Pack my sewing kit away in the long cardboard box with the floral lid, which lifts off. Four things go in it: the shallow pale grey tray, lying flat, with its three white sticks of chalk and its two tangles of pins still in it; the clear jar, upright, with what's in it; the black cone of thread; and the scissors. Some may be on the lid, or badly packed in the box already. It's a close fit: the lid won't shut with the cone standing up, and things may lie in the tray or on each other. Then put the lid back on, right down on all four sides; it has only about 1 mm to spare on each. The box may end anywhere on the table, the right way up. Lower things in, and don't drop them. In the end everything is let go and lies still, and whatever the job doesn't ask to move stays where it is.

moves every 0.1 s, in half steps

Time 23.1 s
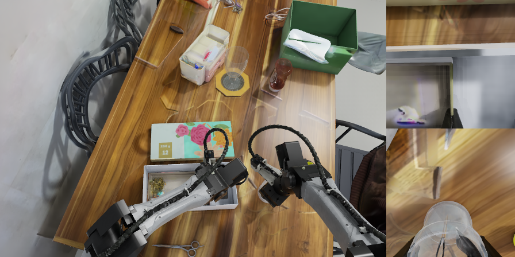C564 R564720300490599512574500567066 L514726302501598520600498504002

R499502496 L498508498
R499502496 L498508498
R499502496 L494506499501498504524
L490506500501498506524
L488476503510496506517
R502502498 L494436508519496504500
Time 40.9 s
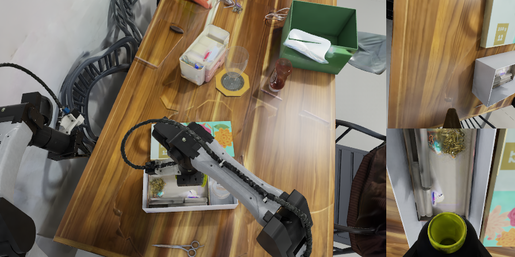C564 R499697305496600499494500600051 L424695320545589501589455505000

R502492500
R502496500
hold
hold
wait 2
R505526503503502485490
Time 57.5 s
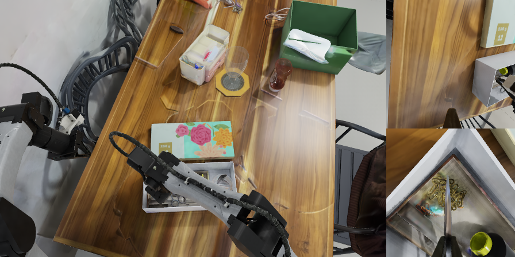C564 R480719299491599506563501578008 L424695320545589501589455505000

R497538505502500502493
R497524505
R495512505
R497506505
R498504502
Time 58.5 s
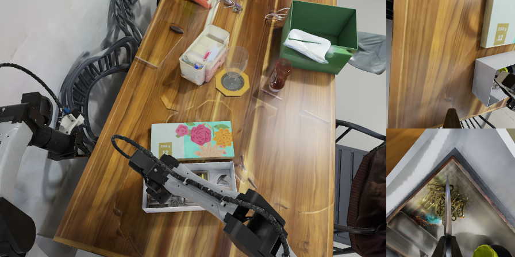C564 R480723300491599506563501578008 L424695320545589501589455505000

hold
hold
R509500494497498497514 L527516531502496502500
R516500488494498493513 L553532560504490501500
R520474487494500493511 L591554584504492501500
R521450485494500491500 L613568600502494500500
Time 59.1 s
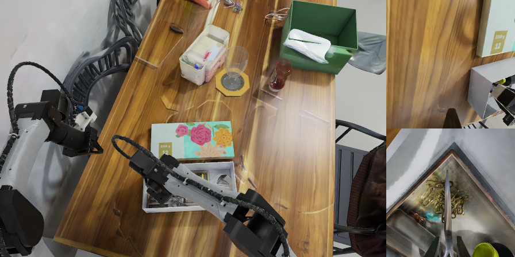C564 R481723299493600505563500578020 L434702326544590499589456506000

R502412498498490500500 L621570616508496500500
R474376514507480513500 L623568626514496499500
R502368536511468522500 L601572594510496500500
R544376549512458526500 L582578561504496499500
R597392564512452526500 L542554533
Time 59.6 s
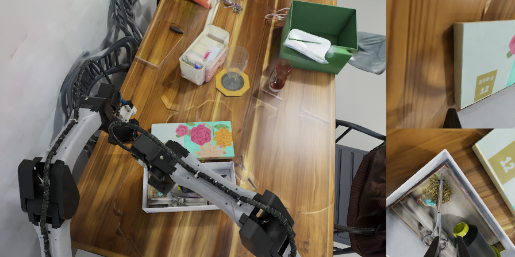C564 R485707306487599508553501585020 L457719339545589497590456503000

R615400574513446532500 L516526525504496501500
R614420579517440537540 L500500527508496500500
R604436581519436539540 L498490525510496500500
R600466580519434539540 L497490521508496500500
R598484578518434541535 L496490519508498500500
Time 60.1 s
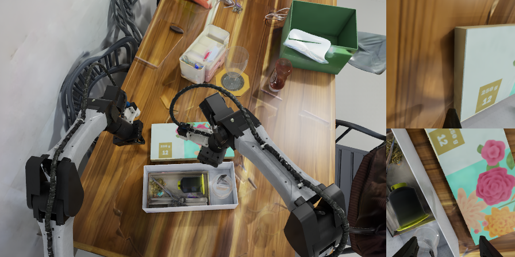C564 R515699325469595508531502595076 L459721341545589498589456505000

R597510568513436540525 L495492515506498501500
R592528563511438539509 L496492511
R586556571510444537500 L497496505
R583568584512450534500
R553568570509460533500
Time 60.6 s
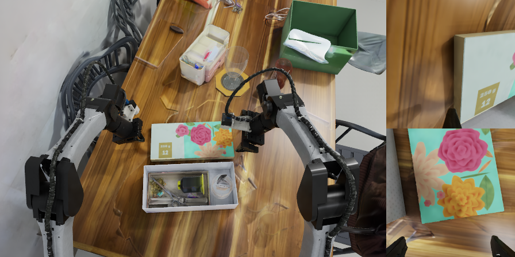C564 R541712344453588503508501600092 L459720343544590500590456504000

R523566548507468529500
R491534514503474522500
R469504501502480518500
R469476501505488515500
R471466500505492515500
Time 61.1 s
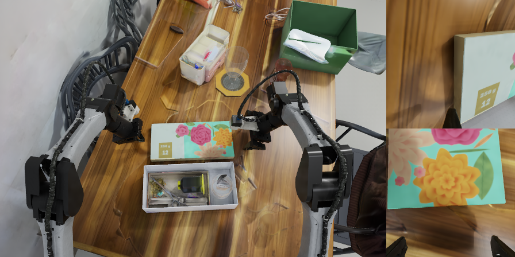C564 R545722348448586498498501600092 L458720343544590500590456504000

R475472498501494514500
R475472498501494512500
R479474497500496510500
R485484495499498506500
R492492492
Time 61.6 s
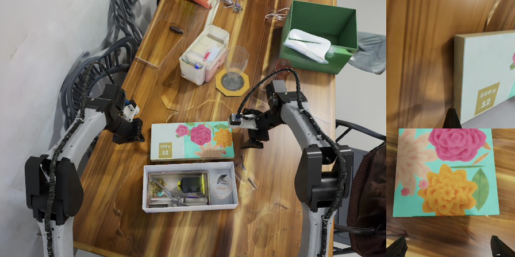C564 R542720348444583498495500600092 L458720343544590500590456504000

R499496494
R502496498
R502496500
R502498500
hold
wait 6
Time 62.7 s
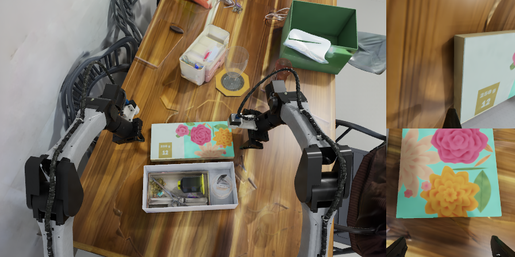C564 R542719347443582497495500600092 L458720343544590500590456504000

hold
hold
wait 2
R495522505502500500500 L512518506
R488542511504502501500 L521538510504500499500
R485550505502500500500 L526550506502500500500
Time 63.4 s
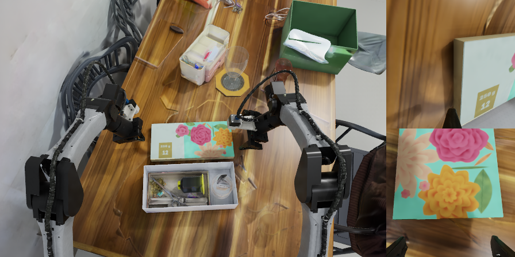C564 R541721347443582498496499600092 L459721344545589502589455504000

R482552500 L524562499498500500500
R486538501 L522550497
R492532502 L516542498
R497522505 L508540498
R501520504 L505540495494502501500
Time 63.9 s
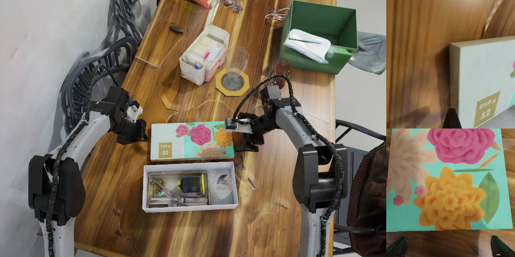C564 R539724347443582499496498600092 L461723344545589504589455503000

R500520502 L505540493492502502500
R500520500 L504538491492502502500
R500520500 L504528491494502501500
R502520498 L503512495
R502518498
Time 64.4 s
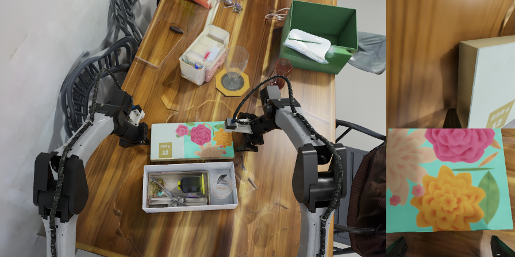C564 R539726348443582499496498600092 L462729343545590500589455505000

R502514498 L498496502
R500506500 L498496502
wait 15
R498500498498500502500 L516494500501502496500
R491500498 L533490499502506489500
R476494493498496509500 L543486499503508485500
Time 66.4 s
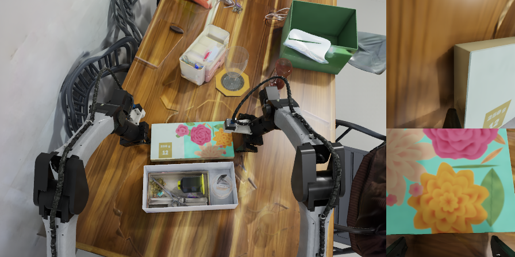C564 R539727347444583498495499600092 L463728343545589501589455503000

R459486491497492515500 L552484494502508481500
R442478487499490523500 L562480492503510477500
R422470483498488529500 L578472491504514470500
R424470482500488529500 L578474491504514470500
R427470484500488529500 L576474491504514470500
R427470484500488529500 L576474491504514470500
R427470484500488529500 L576474491504514470500
R427470484500488529500 L576474491504514470500
R427470484500488529500 L576474491504514470500
R427470484500488529500 L576474491504514470500
R427470484500488529500 L576474491504514470500
R420444473494488530500 L580450480497514470500
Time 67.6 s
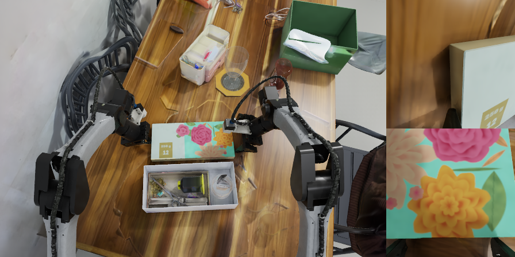C564 R539727347444583497495500600092 L464728343545589501589455503000

R415418462491488531500 L586426470493514469500
R413388462489488533500 L587394468493514469500
R414362464491488535500 L589372469495514468500
R413340470498488535500 L588356474499514467500
R414328472500488535500 L589346476501514467500
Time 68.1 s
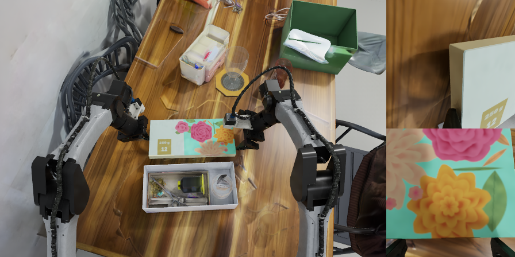C564 R538717346444583493495505600092 L463716343544590497590456505000

R412322475506488538500 L592344479507512466500
R412324475513486540500 L596344482512512464500
R421354430505486542500 L595374438503510467500
R428380389495486542500 L593396395495510468500
R432402355487486544500 L594412362487510470500
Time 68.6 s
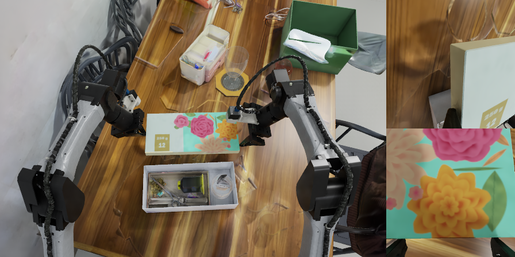C564 R539701340444582494495504600092 L464699336544590498590456506000

R436414353486488546500 L589420359488508472500
R440422360488490546500 L587428369490508474500
R441426368488492548500 L584436374490508474500
R442428388493494549500 L585440395496508472500
R443430402497494550500 L582444412499508469500
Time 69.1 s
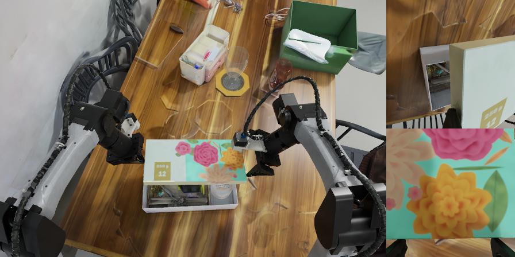C564 R541698315443580483494516599092 L466691312541591489591460510000

R440444434497496550500 L579464443499508469500
R437460457497498548500 L574484465499508469500
R434460478500498547500 L572490484499508469500
R433452484502498547500 L572488490501508469500
R434444490504498546500 L573478496505508468500
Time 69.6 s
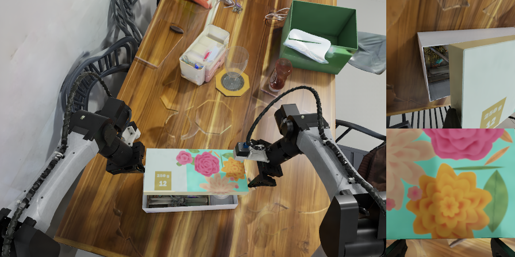C564 R542700309442579481494520598092 L467691306540591486592462511000

R434444490504498546500 L573478496505508468500
R434444490504498546500 L573478496505508468500
R434442490504498546500 L573478496505508468500
R434442490504498546500 L572478494505508468500
R434442488504498546500 L572478494505508466500
R433464495504498546500 L572502502505508466500
R430486499506500546500 L574526508507510466500
R429494496506500546500 L572536502505510466500
R429494494506498546500 L569536497505508466500
